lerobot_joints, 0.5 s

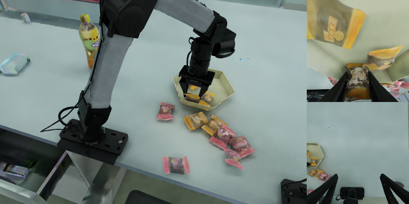R joints -12 76 97 -85 -5 -12, 271 -353 307, 45 1 -89, 2 -100 0, 95. L joints -44 116 83 -65 6 -38, 236 63 41, -17 2 -99, -9 -100 0, 45. Camera -279 25 551, 64 22 -73, 32 -95 -1
{"right_j1.pos": -12.2, "right_j2.pos": 76.5, "right_j3.pos": 97.0, "right_j4.pos": -84.5, "right_j5.pos": -5.4, "right_j6.pos": -12.1, "right_grip.pos": 100, "left_j1.pos": -43.5, "left_j2.pos": 116.0, "left_j3.pos": 83.3, "left_j4.pos": -65.2, "left_j5.pos": 6.1, "left_j6.pos": -38.2, "left_grip.pos": 48}

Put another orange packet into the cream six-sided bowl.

{"right_j1.pos": -12.2, "right_j2.pos": 76.5, "right_j3.pos": 97.0, "right_j4.pos": -84.5, "right_j5.pos": -5.4, "right_j6.pos": -12.1, "right_grip.pos": 100, "left_j1.pos": -43.7, "left_j2.pos": 116.3, "left_j3.pos": 82.7, "left_j4.pos": -64.1, "left_j5.pos": 6.0, "left_j6.pos": -37.8, "left_grip.pos": 47}
